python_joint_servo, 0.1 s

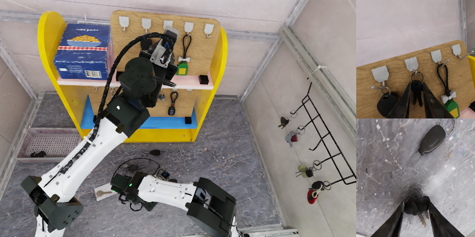R joints 62 119 79 -58 14 110, 199 -18 16, 17 -21 -96, -74 -67 2, 47. L joints -43 122 138 -2 -25 22, 484 -49 539, 93 -29 22, -23 -94 -26, 21. Camera 1 2 861, 57 -16 -81, -9 -99 14
right.servo_j([1.083, 2.076, 1.385, -1.008, 0.244, 1.923])
right.gripper.move(0.047)
left.servo_j([-0.748, 2.138, 2.401, -0.030, -0.438, 0.389])
left.gripper.move(0.021)

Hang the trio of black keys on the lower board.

right.servo_j([1.083, 2.076, 1.385, -1.008, 0.243, 1.923])
right.gripper.move(0.042)
left.gripper.move(0.018)
